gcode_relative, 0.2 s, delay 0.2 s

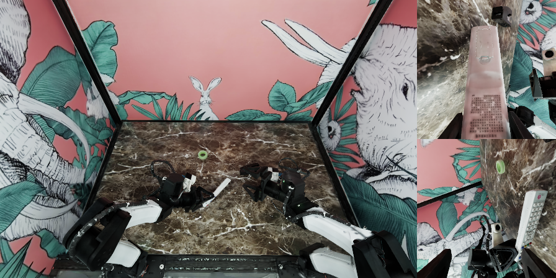R 284 -101 168, 57 77 -27, -39 -3 -92, 79. L 231 49 85, 24 -84 -48, 12 -47 88, 48. Camera -121 44 903, 63 1 -77, 1 -100 0

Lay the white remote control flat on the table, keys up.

T1 G91 G1 X0.3 Y0.0 Z0.8 A0.0 B0.0 C0.0 S79.5
T2 G91 G1 X4.8 Y-4.1 Z11.6 A-5.2 B8.4 C3.8 S4.2
